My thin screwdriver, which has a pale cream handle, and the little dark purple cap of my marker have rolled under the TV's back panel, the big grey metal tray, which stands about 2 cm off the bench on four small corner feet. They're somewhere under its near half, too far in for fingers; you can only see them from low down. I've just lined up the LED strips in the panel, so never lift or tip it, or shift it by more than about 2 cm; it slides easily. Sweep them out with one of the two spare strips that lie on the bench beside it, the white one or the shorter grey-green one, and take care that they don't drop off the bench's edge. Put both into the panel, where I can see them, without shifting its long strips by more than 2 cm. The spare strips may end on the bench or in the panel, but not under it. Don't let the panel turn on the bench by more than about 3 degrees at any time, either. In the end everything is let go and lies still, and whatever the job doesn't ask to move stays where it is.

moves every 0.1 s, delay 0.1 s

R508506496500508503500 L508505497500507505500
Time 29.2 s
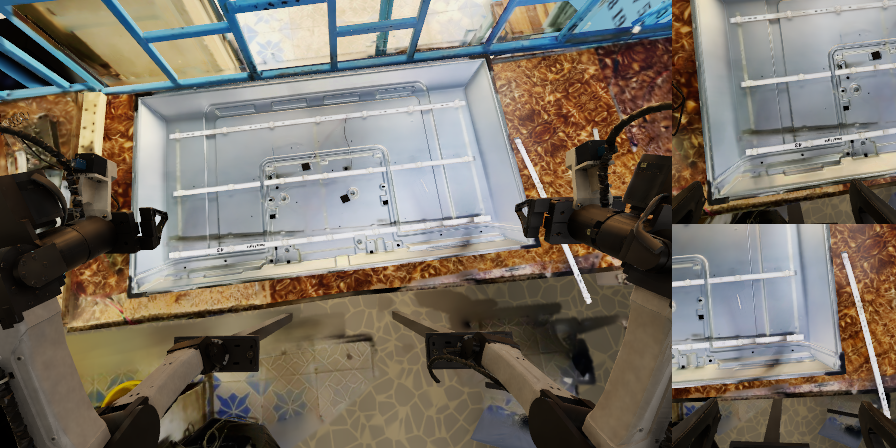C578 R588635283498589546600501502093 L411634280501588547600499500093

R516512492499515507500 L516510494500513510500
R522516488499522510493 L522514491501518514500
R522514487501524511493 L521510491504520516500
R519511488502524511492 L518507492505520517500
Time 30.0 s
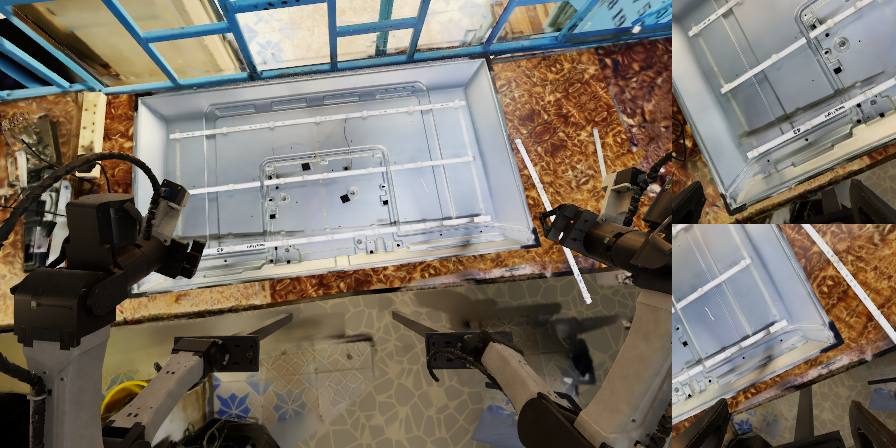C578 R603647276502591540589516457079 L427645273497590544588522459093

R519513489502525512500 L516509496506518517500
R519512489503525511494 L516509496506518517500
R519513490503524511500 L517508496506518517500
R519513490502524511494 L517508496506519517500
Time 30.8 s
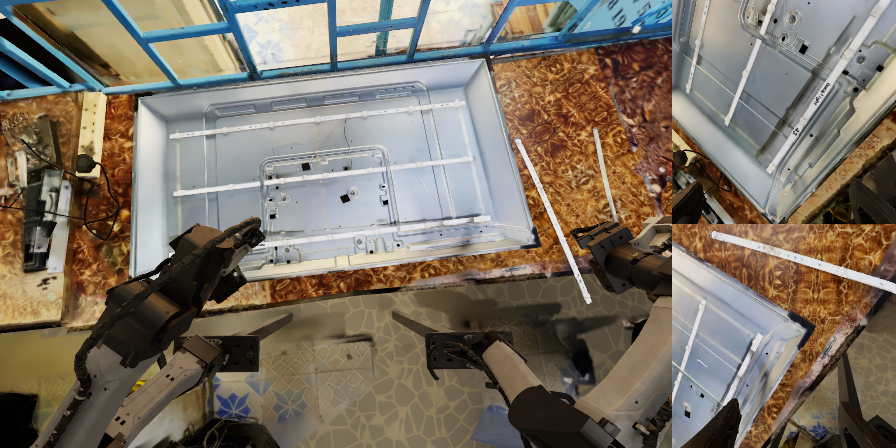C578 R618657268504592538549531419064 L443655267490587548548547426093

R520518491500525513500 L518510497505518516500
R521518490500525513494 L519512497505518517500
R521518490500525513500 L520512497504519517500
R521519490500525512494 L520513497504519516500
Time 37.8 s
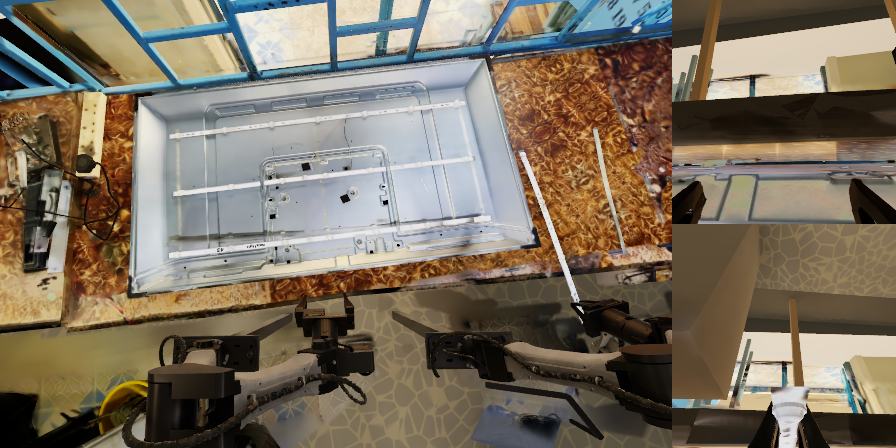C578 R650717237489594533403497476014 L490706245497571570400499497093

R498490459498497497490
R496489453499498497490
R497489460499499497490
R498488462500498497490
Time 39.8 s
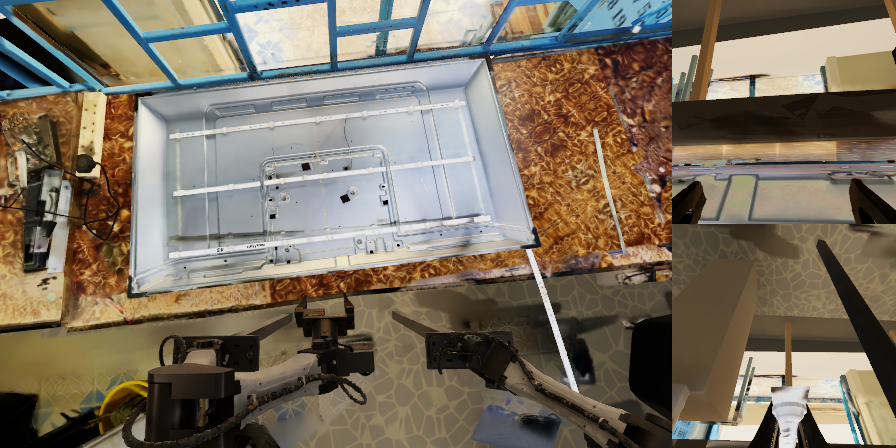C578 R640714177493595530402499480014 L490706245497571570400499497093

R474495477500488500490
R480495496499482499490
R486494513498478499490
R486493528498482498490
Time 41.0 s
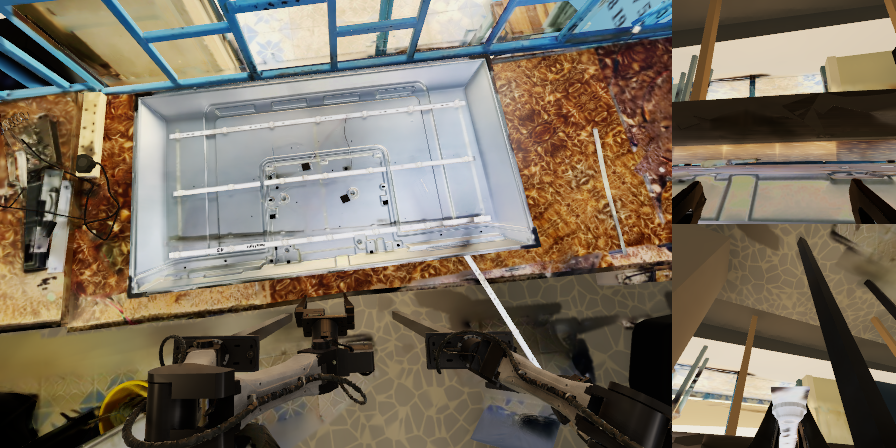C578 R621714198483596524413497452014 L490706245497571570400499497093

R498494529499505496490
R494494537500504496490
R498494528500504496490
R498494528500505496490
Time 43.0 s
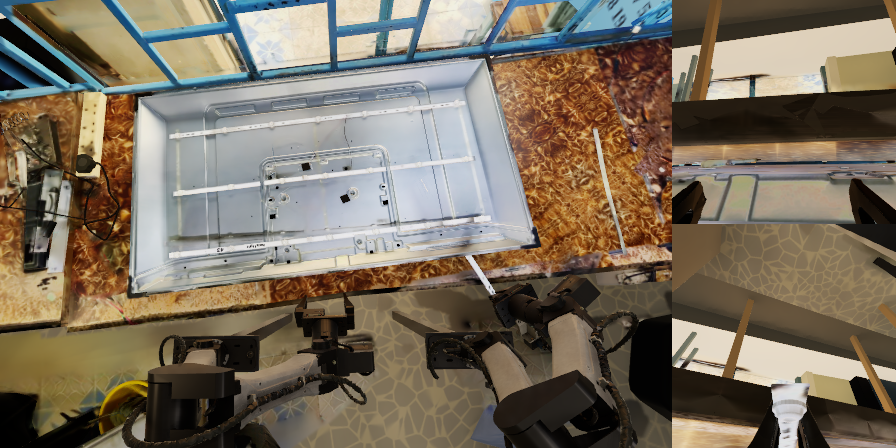C578 R597714244485596522412497452020 L490706245497571570400499497093

R508498503501504498522
R508497503501503498500
R508497503501502498500
R507497503
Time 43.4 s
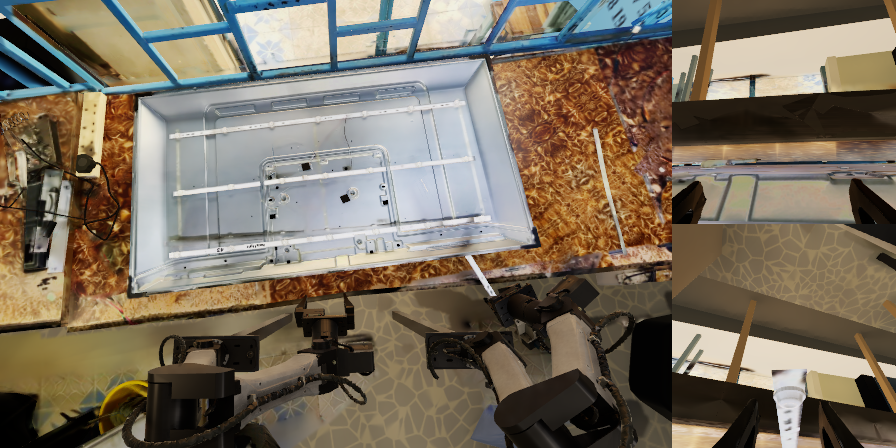C578 R598715245486596522411497454042 L490706245497571570400499497093

R511483494504501500500
R514469485507501502500
R515457478508492500500
R508453476507480498500
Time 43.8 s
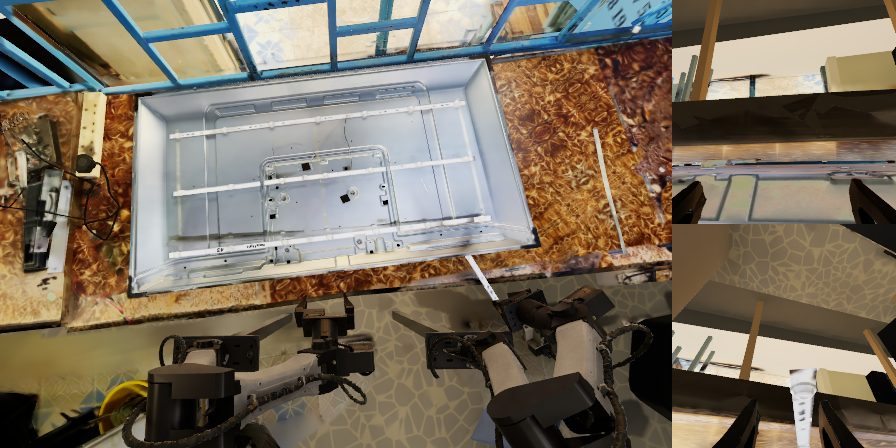C578 R605708241490596527408501461042 L490706245497571570400499497093

R496468484507456493500
R489483491508438488500
R486493498510425484500
R491495501512420480500
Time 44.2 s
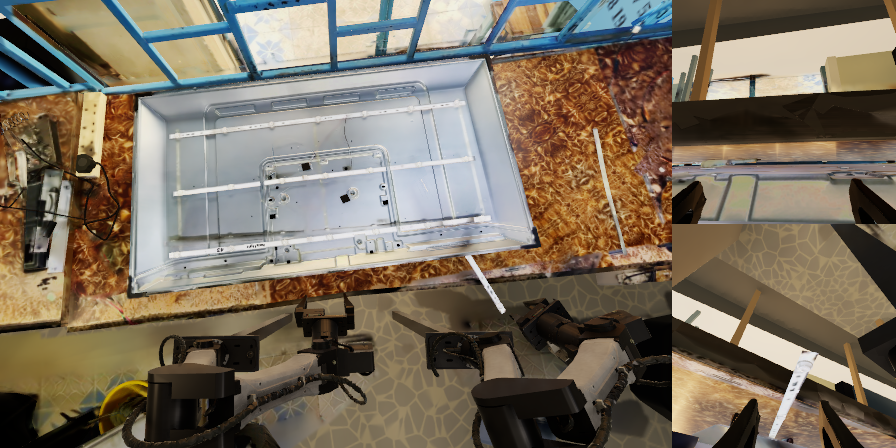C578 R605701236486595527435512425042 L490706245497571570400499497093

R495495503513418478500
R498495503514418477500
R499495503514417476500
R500495503515417476500
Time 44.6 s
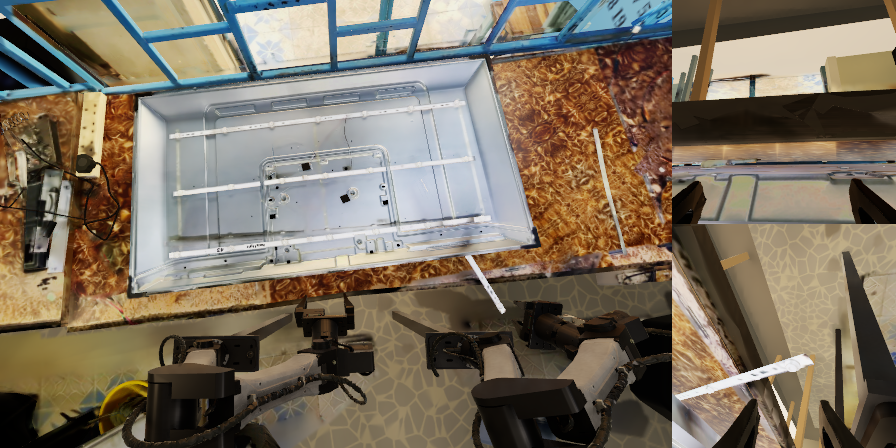C578 R604701236485595527498527404042 L490706245497571570400499497093

R500495504515416475500
R500495504515416475500
R500495504515417475500
R500495504515417475500
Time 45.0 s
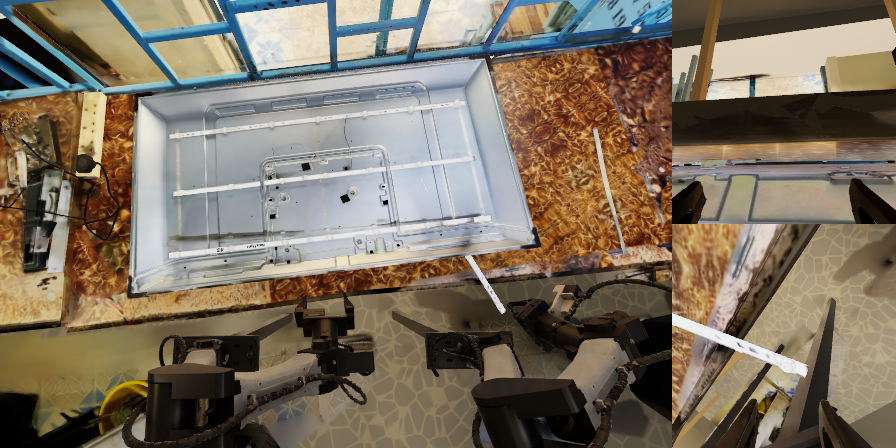C578 R603701236484595526578528444042 L490706245497571570400499497093

R500495504515417475500
R500495504515416475500
R499499505512436481500
R499503506509456487500
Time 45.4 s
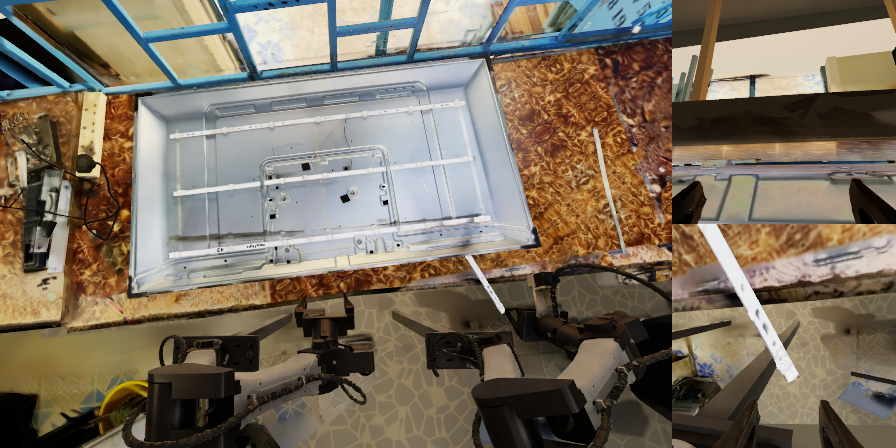C578 R603701236484595526598512516042 L490706245497571570400499497093

R499505506507473492500
R497508506505482495500
R496508507504486497500
R496508507504488498500
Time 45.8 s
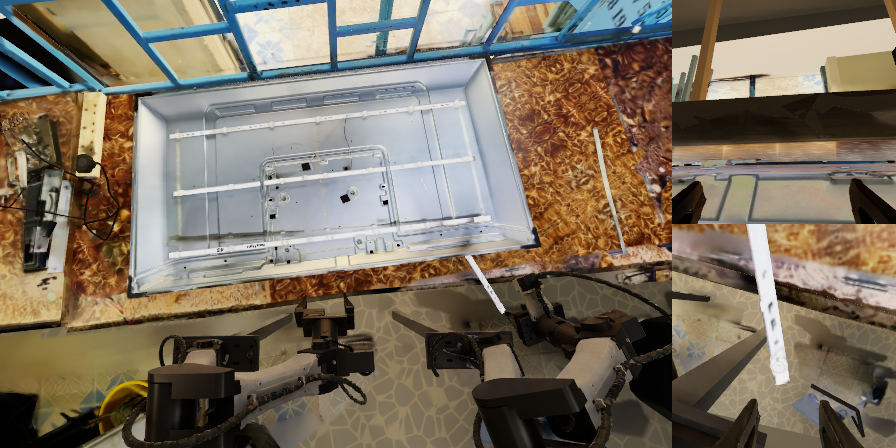C578 R604704236485595527593504537042 L490706245497571570400499497093

R496507506504490498500
R497505505503493499500
R497502505503495500500
R497500505503496500500
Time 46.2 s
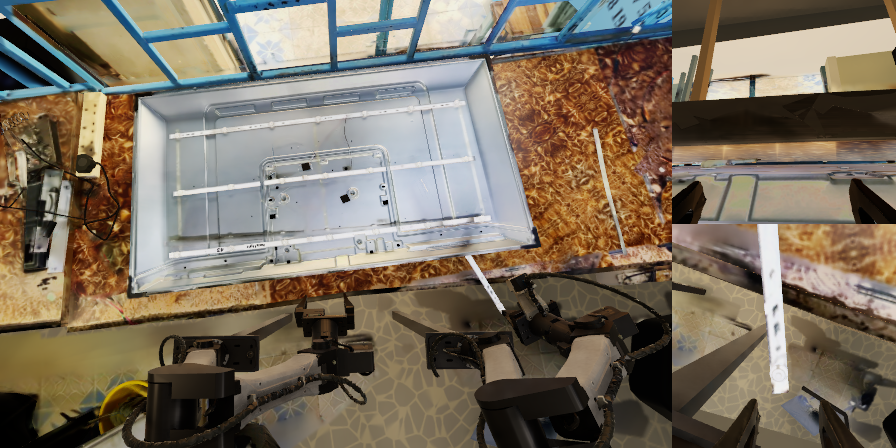C578 R603705237486595527591502542042 L490706245497571570400499497093

R497500504503497501500
R496500503503497501500
R495500503502497501500
R495500503502498502500
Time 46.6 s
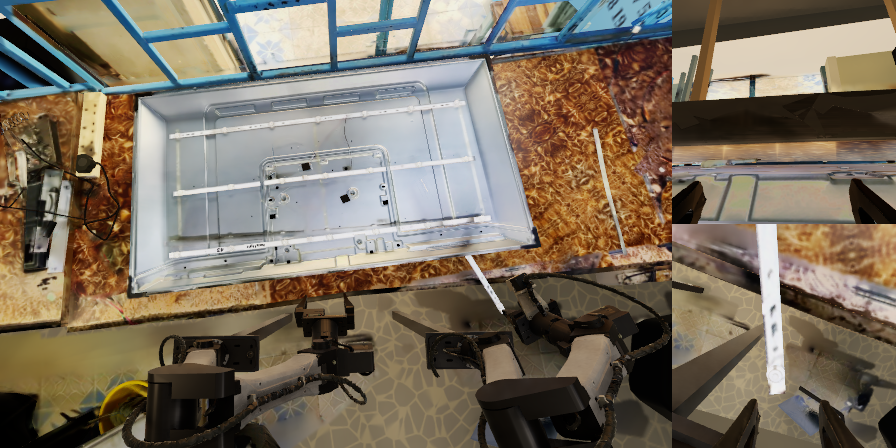C578 R604706237486595527590501544042 L490706245497571570400499497093

R496499503
R497499503
R498499502
hold
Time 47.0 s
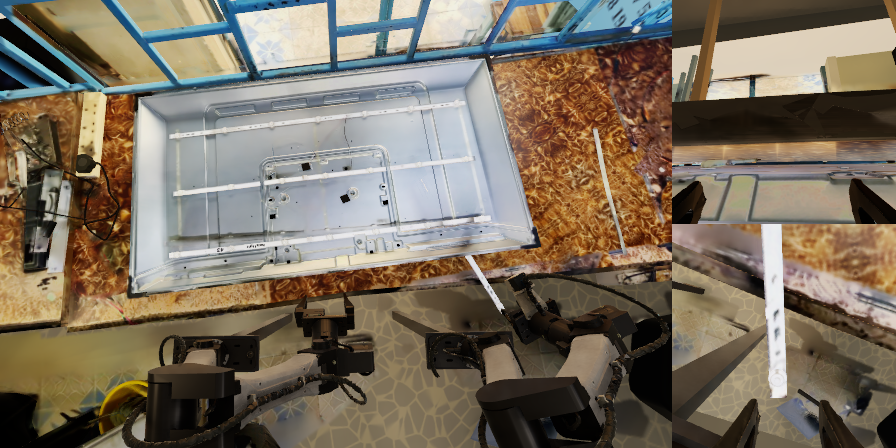C578 R603706238485595528589501545042 L490706245497571570400499497093

hold
hold
hold
R495510504
R491521508500498500500
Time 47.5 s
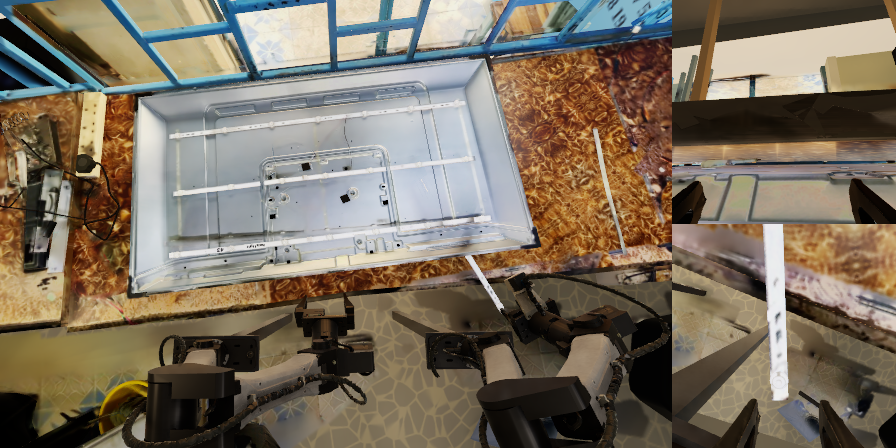C578 R602706238484595528589502546042 L490706245497571570400499497093

R489530512
R493532514501500498500
R503520513502502496500
R510509511503503494500
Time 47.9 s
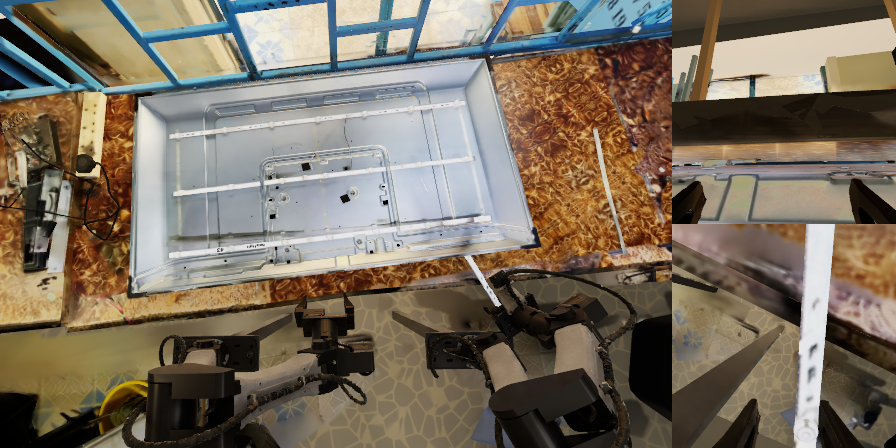C578 R595716240478594524586507551042 L490706245497571570400499497093

R514502509503504494460
R510501506502503496460
R507500503501503497481
R505500502501503498487
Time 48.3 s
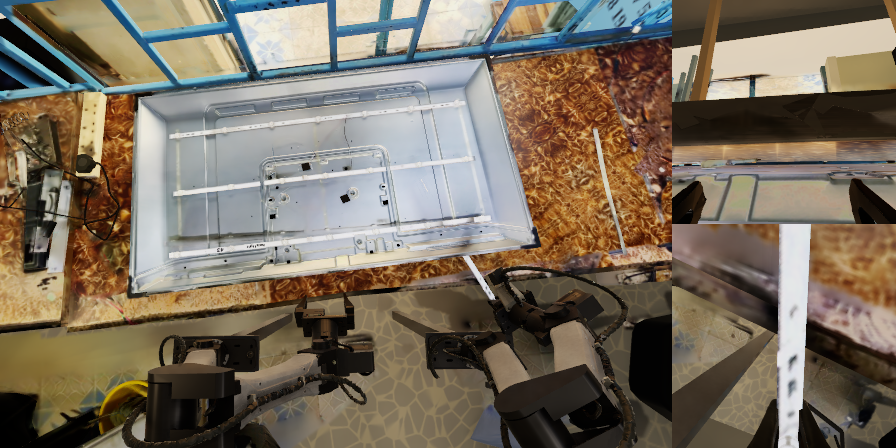C578 R597716242482595527587503549014 L490706245497571570400499497093

R504500501501502498487
R503500501500501498487
R503500500
R502500500
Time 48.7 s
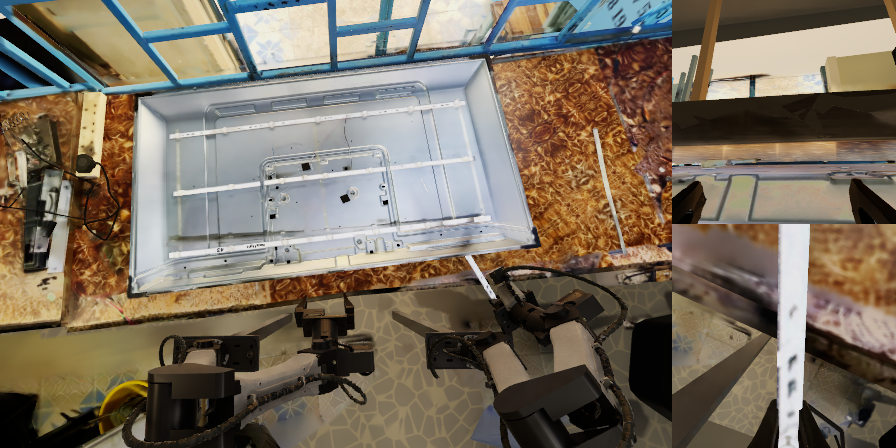C578 R598716242483594528588502548014 L490706245497571570400499497093

R494497503498497499490
R487494506496494498490
R479493507496491498490
R476494505494491499490
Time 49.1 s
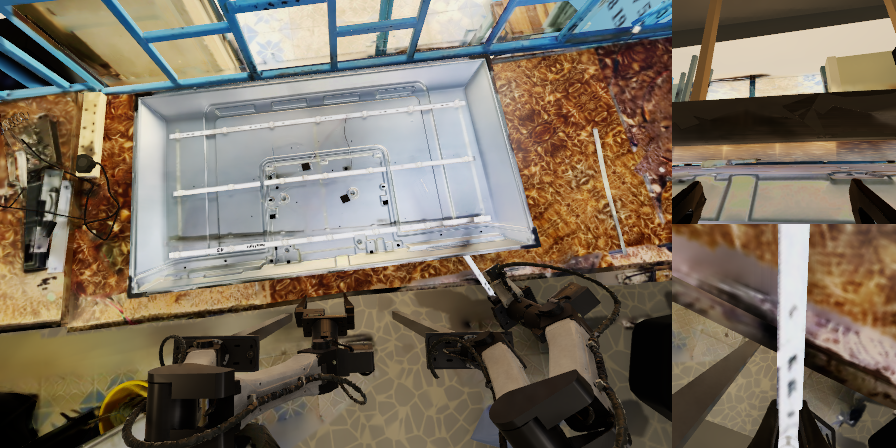C578 R595714245484595527583498555014 L490706245497571570400499497093

R476498501494491500490
R476500497494491501490
R480501494494490500490
R482501492494489499490
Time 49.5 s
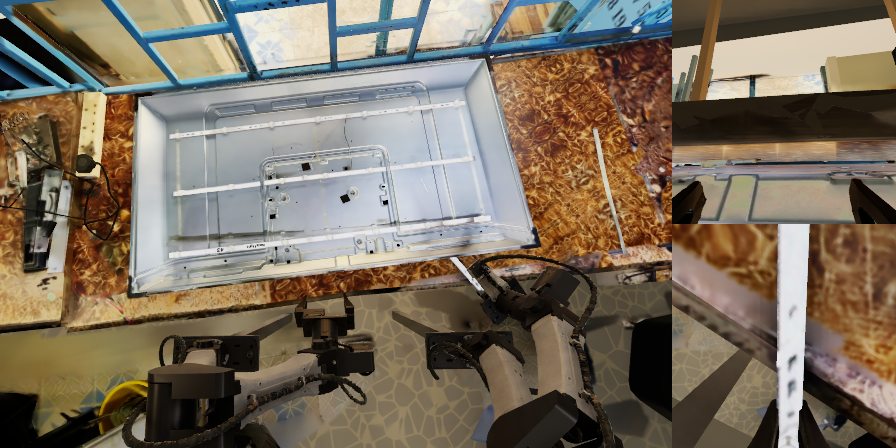C578 R587713248482596523576499565014 L490706245497571570400499497093

R483502491494487499490
R484502490495486499490
R486503489495485499490
R487502490495484498490
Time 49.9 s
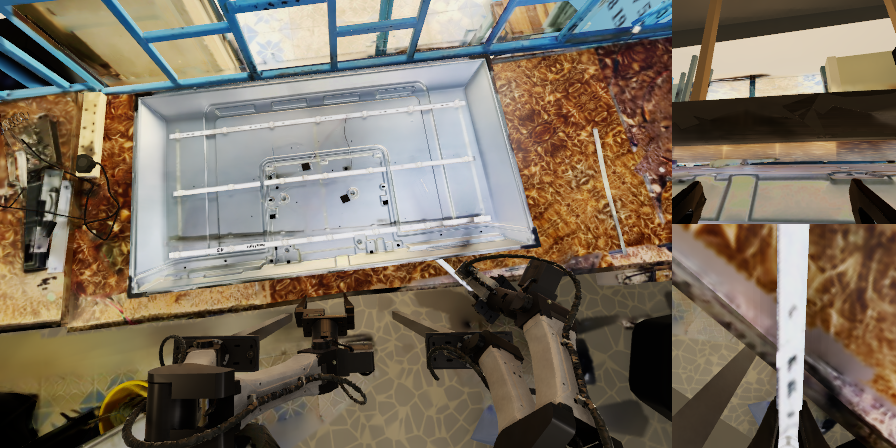C578 R582713247480596519567499575014 L490706245497572570400499497093

R489502490495482498490
R491502490496481498490
R494502490496481498490
R495502491496481498490
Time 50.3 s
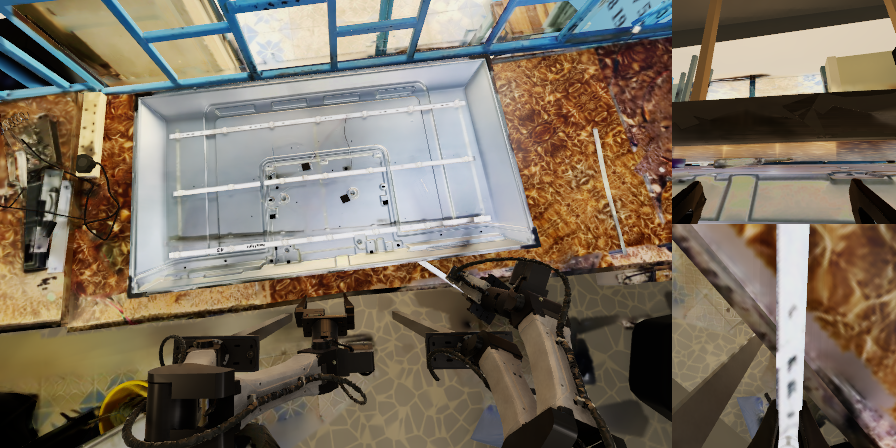C578 R579713246478596515554499584014 L490706245497572570400499497093

R496501492496480498490
R497500493497481497490
R499499495498481497490
R500498496498482497490
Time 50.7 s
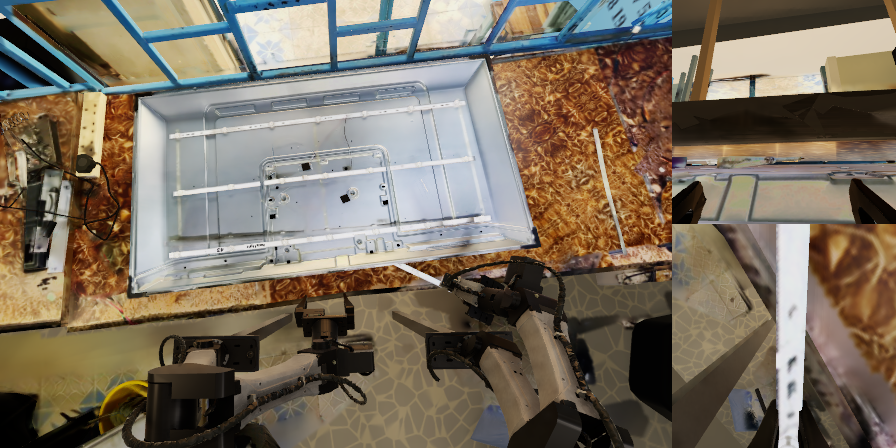C578 R577714245476597510542501591014 L490706245497572570400499497093

R502498497498484497490
R502498497498485497490
R502498498498487497490 L512494501493499500490
R502498497498488497490 L523488501486498500490
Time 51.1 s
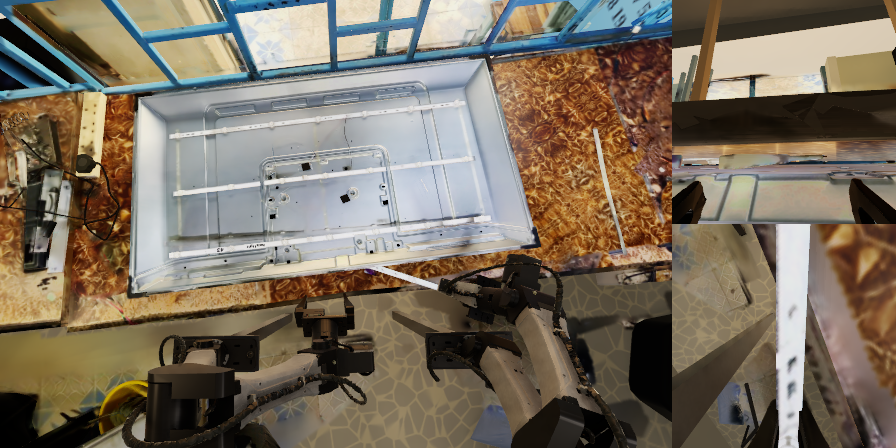C578 R576714244476597507529500596014 L490706244497572569400499497089

R503498498498489497490 L534482502479497499485
R503497498498490498490 L534482503476497500490
R503497498498492498490 L527488500474498504485
R503497498498493498490 L520495496474499507489
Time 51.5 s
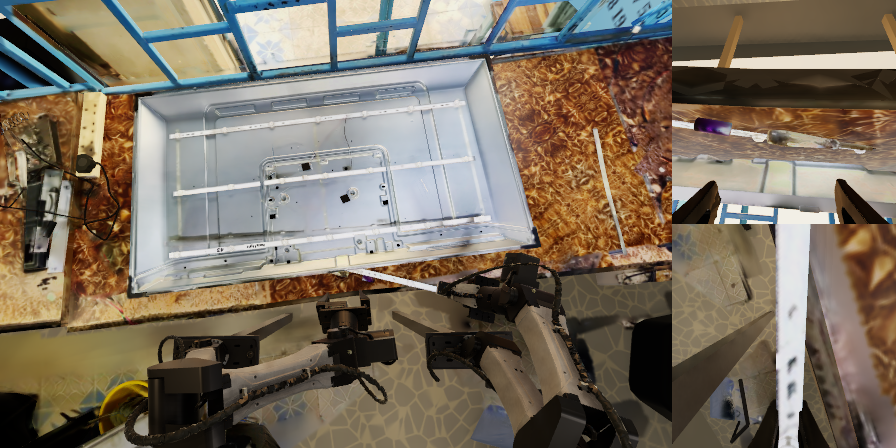C578 R576714244476597506522500597014 L504697247501584554401507491070

R503498497498495498490 L511500494479500508494
R503498498498501498490 L508504495481500507492
R503498498498506498490 L506506496483500506492
R502498498498507498490 L506507499485500505500
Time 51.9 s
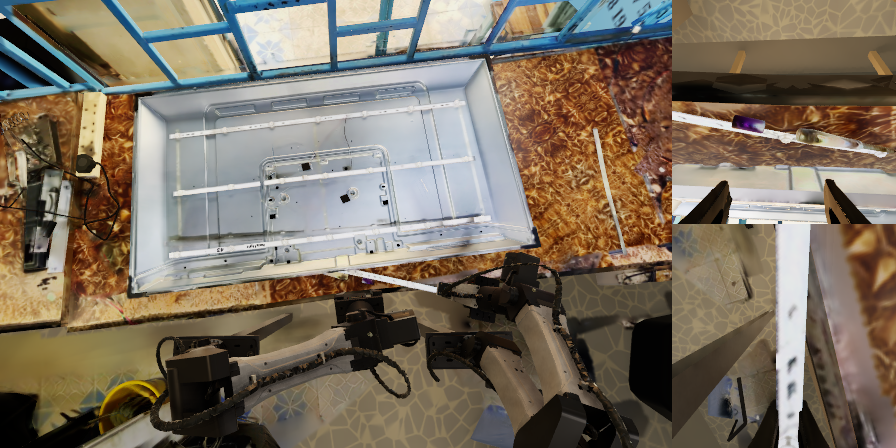C578 R576714244476597505522500598014 L510695246498593538401503489057

R503498499498509498490 L503511501490500504500
R502499498498509499490 L499514501493501504500
R502500498498508499490 L498516501495501504500
R502500498498508499490 L498516502496501503500
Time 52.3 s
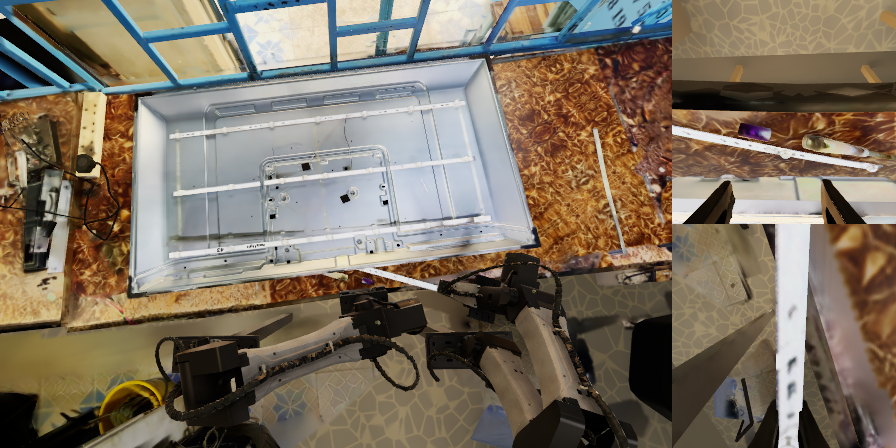C578 R577714244478597506527500596014 L511696247497595532401501488057

R501500497498508499490 L499516504497501502500
R501501497498508499490 L498517504497501502500
R501501497498507500490 L498518505498501503500
R500502496498505500490 L498516504498500503500
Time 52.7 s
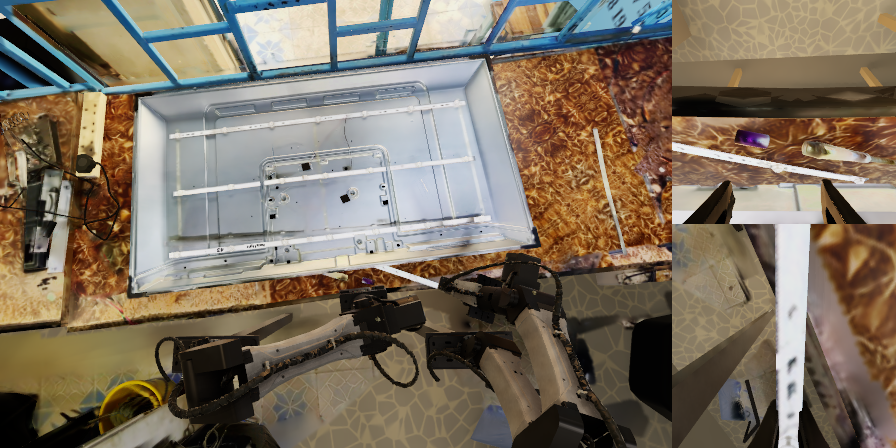C578 R577713245479597508533500594014 L511698247497595531401501489057

R500502496498504500490 L498513503498500503500
R500502496498503500490 L498510502
R501501496 L498509502
R501501497 L498509502
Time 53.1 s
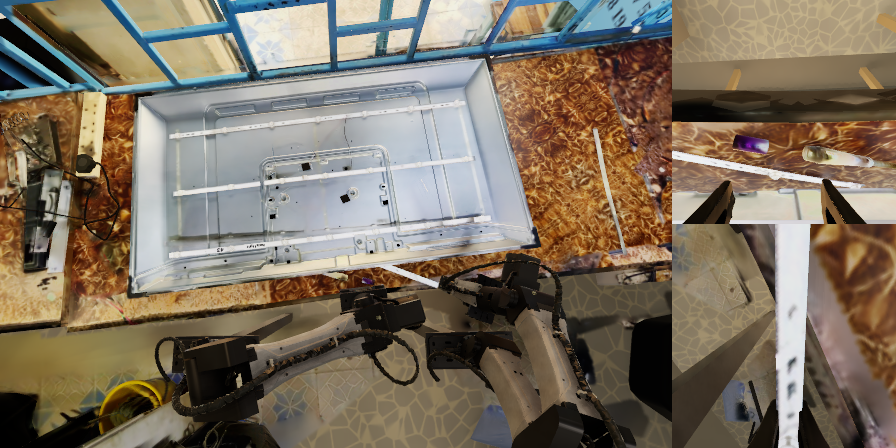C578 R577714245478597507536501593014 L511699247497595531401500489057

R501501497 L498509502
R500501498 L498508502
R501501498 L499504501
hold
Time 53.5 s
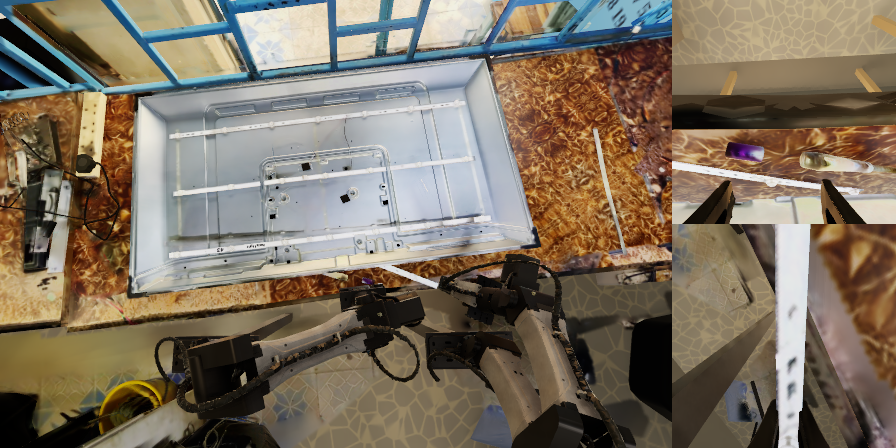C578 R577714244478597507536502593014 L510702248494595530401498488057

hold
hold
L509502506500504500500
L518503513500508500500
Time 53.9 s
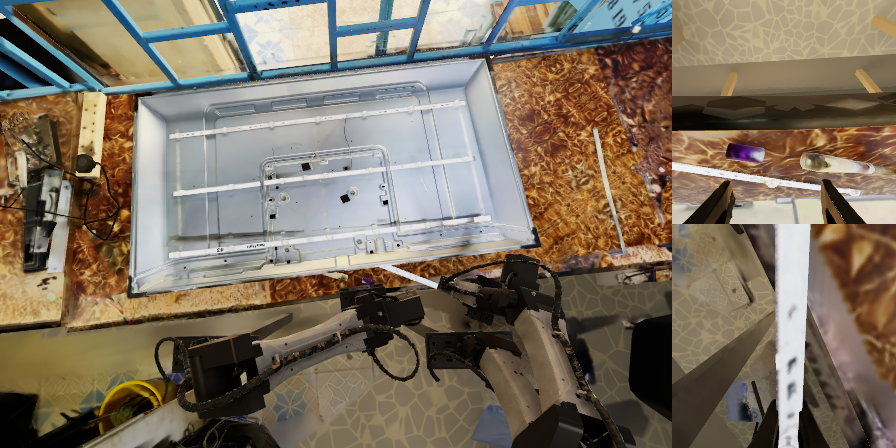C578 R577714244478597507536502593014 L511702248494596529401497490057

L522507516500509499500
L522508517500509498500
L514513512500506498500
L510516509500504499500
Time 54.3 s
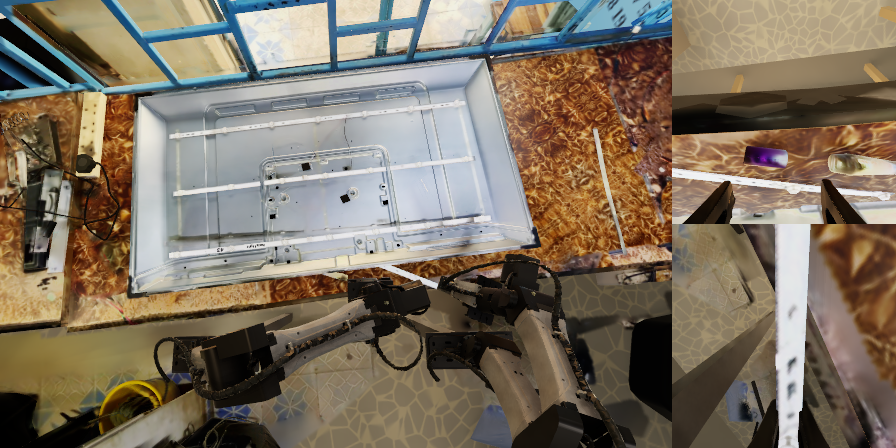C578 R577714244478597507536502593014 L515705252496596529400497496057

L507519508
L504521508
L503515506
L501509503
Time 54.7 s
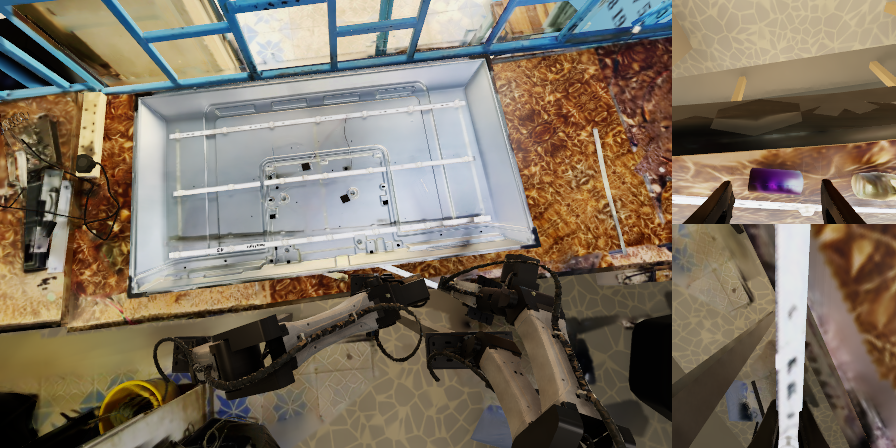C578 R577714244478597507536502593014 L517712255497596529400497498057

L501503501501501499460
L501502500501501499460
L500502500500500500463
L497502499500500501469
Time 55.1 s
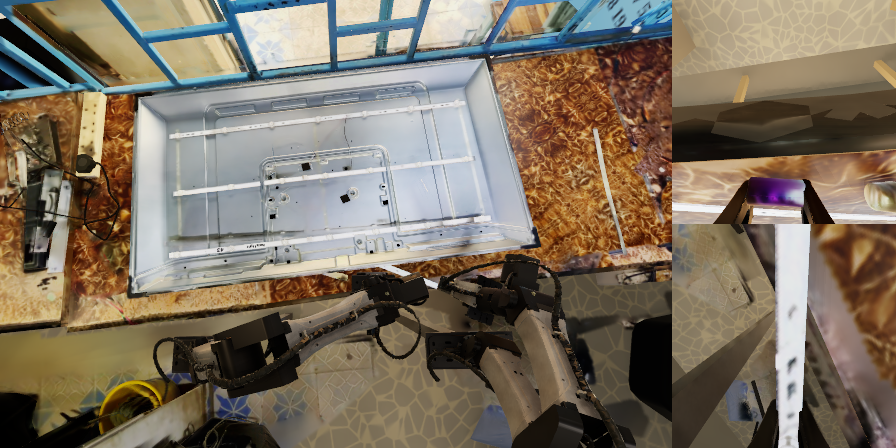C578 R577714244478597507536502593014 L518712256499596529400499499032

L497502499500500501469
L497502499500500501469
L497502499
L497502499
L497492495
L498483491
L497471490
L494460490
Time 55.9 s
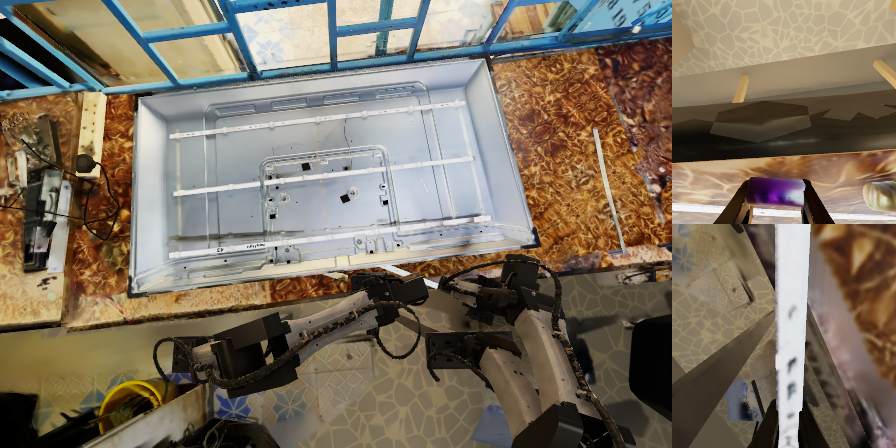C578 R577714244478597507537502593014 L516712255497596529400497499032

L494445492
L496433495502499495490
L495427497502499494490
L492428497502499495490
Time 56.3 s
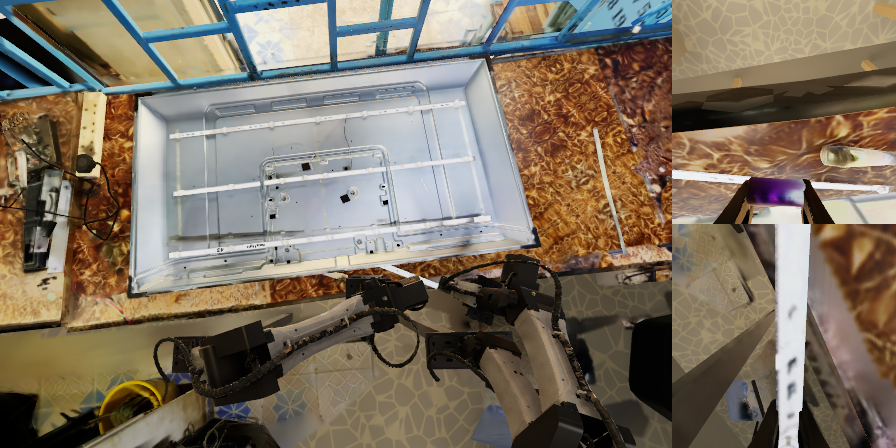C578 R577714244478597507537502593014 L513702253495596528400495499032

L493448497501499497490
L495466498
L498480499
L501483499
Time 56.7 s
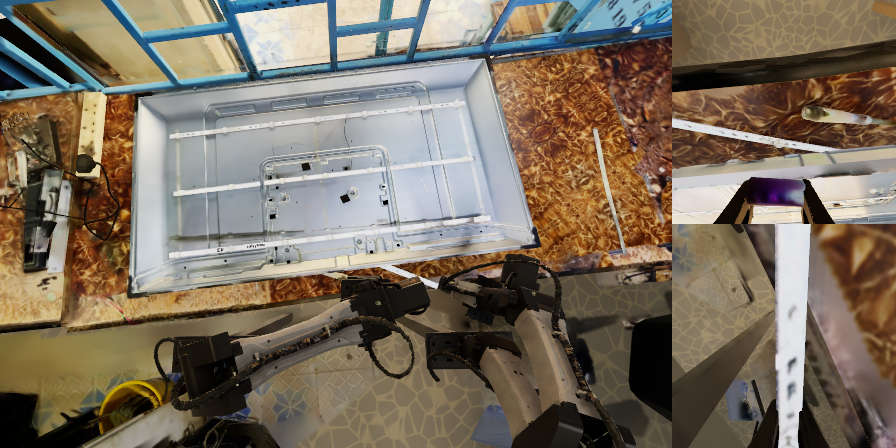C578 R577714244479597507537502593014 L510690252495596528400495499032

L504483500502500496490
L506483500502500496490
L506484501502499495490
L505485501501499495490
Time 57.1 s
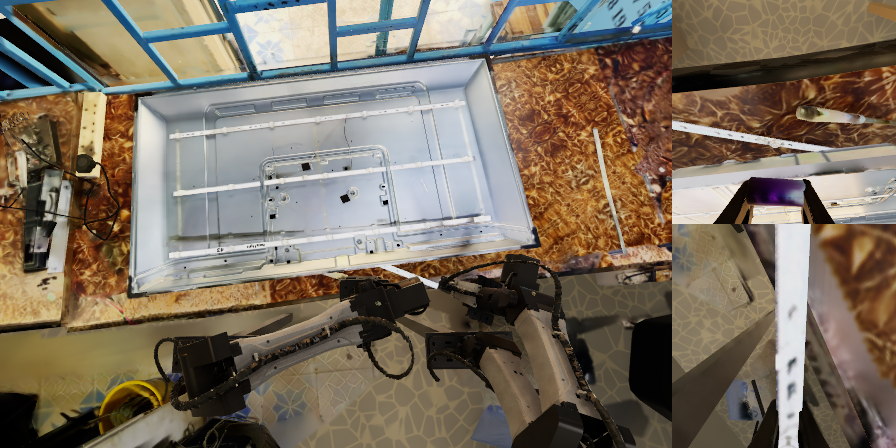C578 R577714244479597507537502593014 L510689252495596528400495499032

L503491500501500497490
L502497500
hold
L500503499
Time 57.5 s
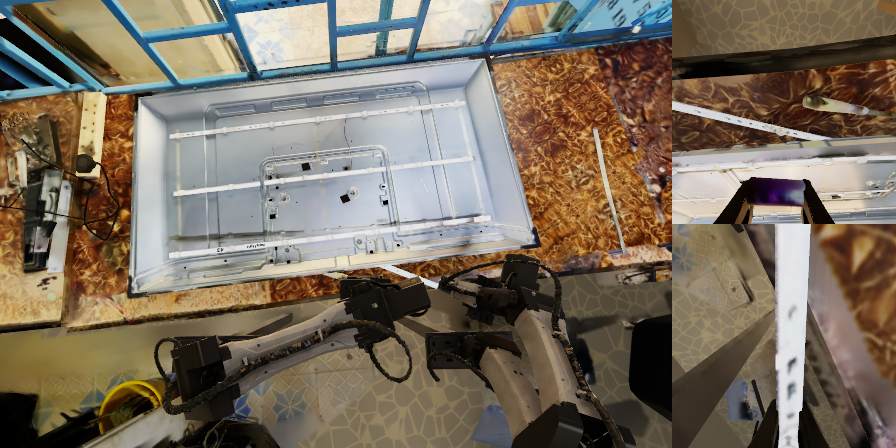C578 R577714244479597507537502593014 L511685253499596529400499498032

L500503499
L500503499
L500502499
L500502499
L500502500
L500502500
L500502500
L500502500
R500500500500497500490 L492503513499494500490
R500500500500494499490 L484503526498487500490
R499500500500492499490 L481503530498485500490
R499499500500490499490 L476504536497482500490
R500499500500489499490 L476504535496481500490
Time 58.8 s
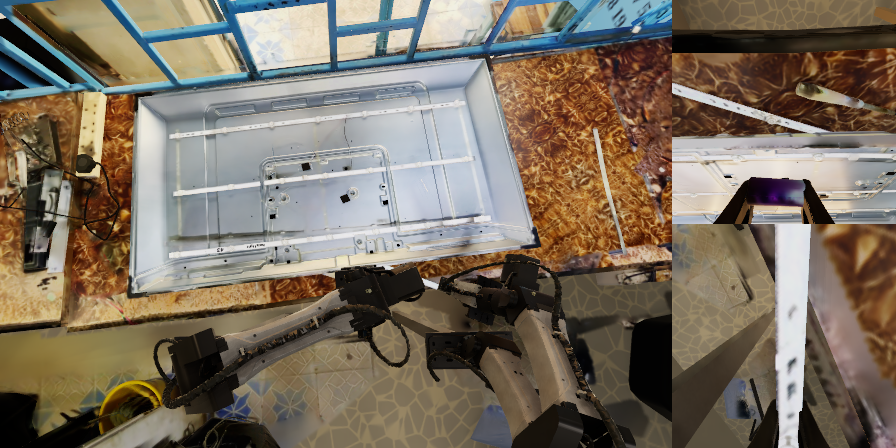C578 R577714244479598506534501594014 L508686259496596529401500488032

R499499501500489499490 L479504530496483500490
R499499501500488500490 L478504532496482500490
R499498502500488500490 L479506533496482500490
R500498503500489500490 L480507530496483500490
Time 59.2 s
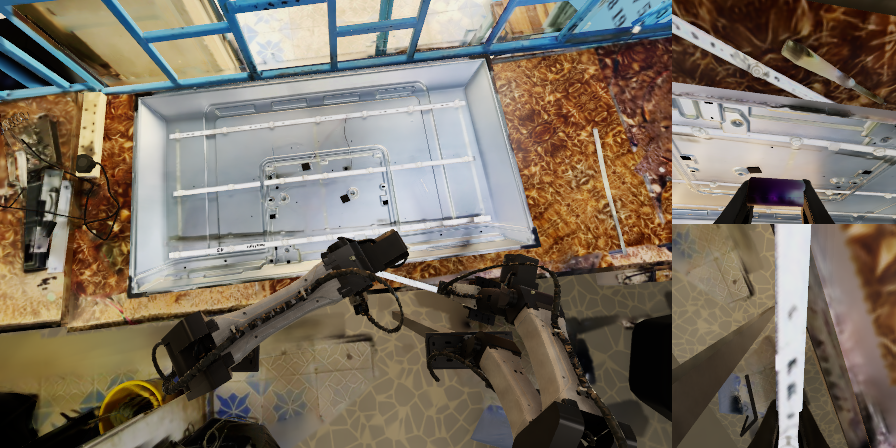C578 R577715243479598503526502597014 L500685271492596525405501468032

R500497504501490500490 L479507532495483500490
R499497505501490500490 L478506533495482499490
R499497505501491500490 L480506530495483499490
R499497505501491500490 L478509531495483500490
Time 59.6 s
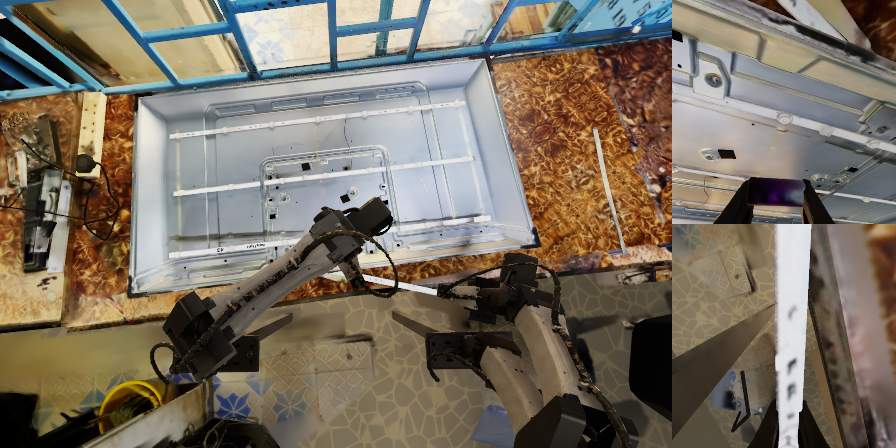C578 R577715243480598502520502598014 L494686281489597522412501453032

R499497504501491500490 L478512531495484500490
R499497504501492500490 L482513526496486500490
R499497504501492500490 L482521523496490500490
R499497504500492500490 L484529521497493500490
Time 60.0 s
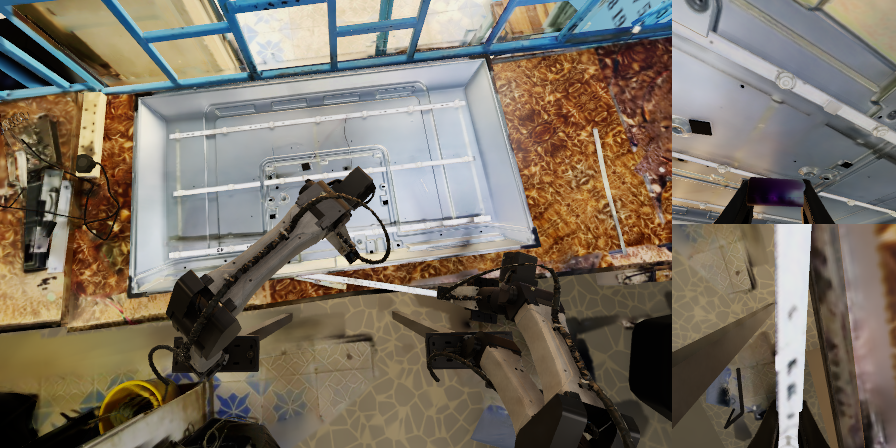C578 R578715243480598501514502599014 L487689291486598517421500439032

R498497504500493500490 L488529519497495500490
R498497504500492501490 L488537518497497500490
R499497504501492501490 L489542517
R499497504501494501490 L493540511
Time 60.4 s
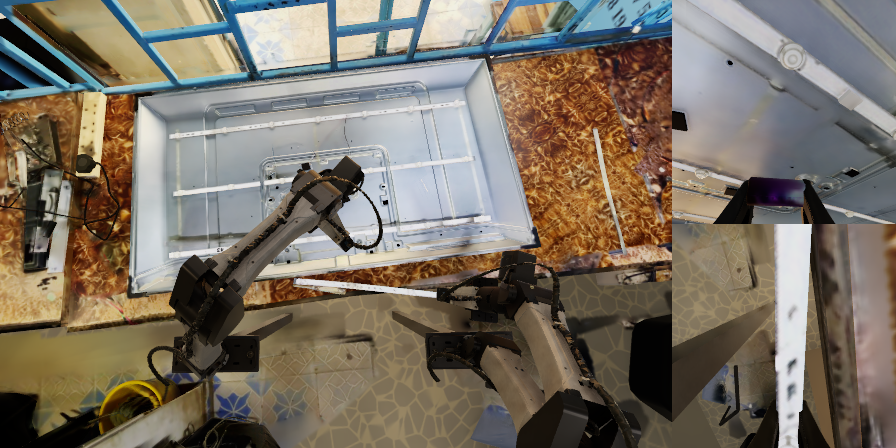C578 R577715243480598500509502600014 L483696296485598515424499435032

R499496504501495501490 L496535508
R499496504501500501490 L499523504
R499496505501505501490 L500514503
R498496505501508501490 L498510502499501499520
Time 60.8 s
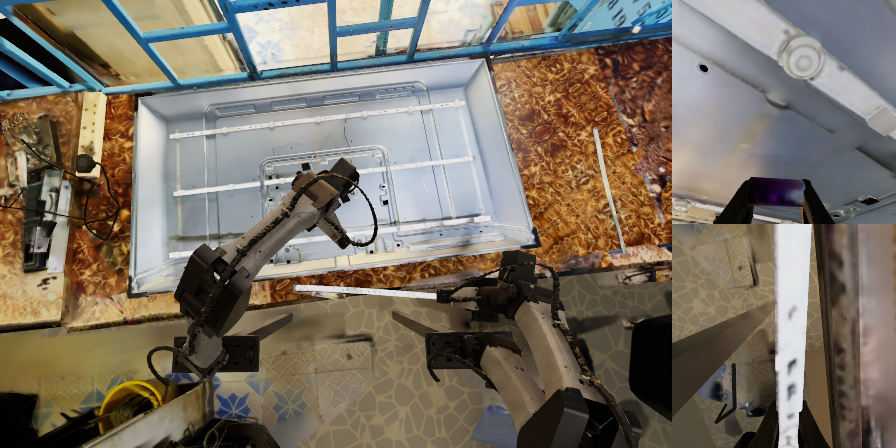C578 R578715242480598500508502600014 L482703298486598515424499435032

R498497505501511501490 L497510500498501500520
R498497504501512501490 L496510499498501500518
R498498503500513501490 L496509499
R497499502500510501490 L496493500498499501500
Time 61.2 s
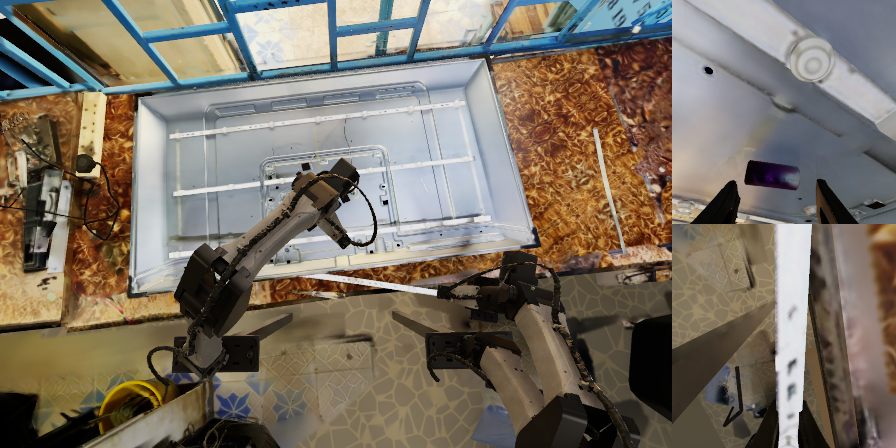C578 R578714243481598503518501598014 L482704298486598515424499436051

R497500501500507502490 L497475501
R497500501500504502490 L499465501499498500500
R497500501 L502459494500496500500
R497500502 L501457484499493501500
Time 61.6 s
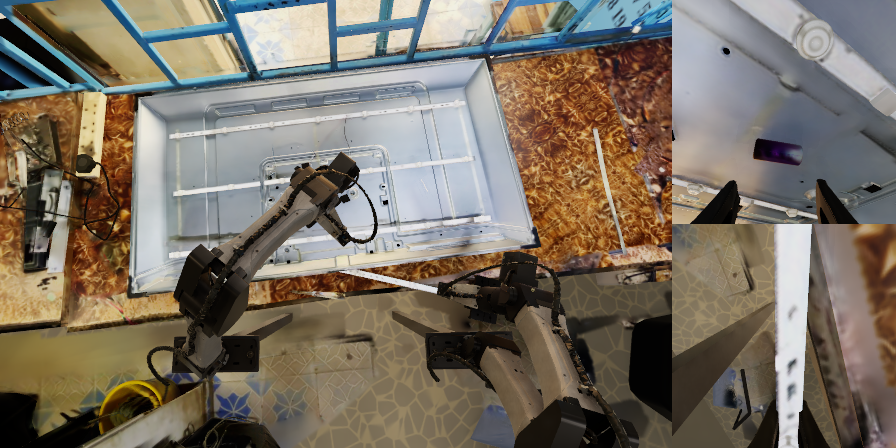C578 R578714243481598503522501597014 L483699299487598515424500435051

R497500502 L500464484500493501500
R497500502 L506468475501490500500
R497500502 L512472465502488500500
R498500502 L514474463503488500500
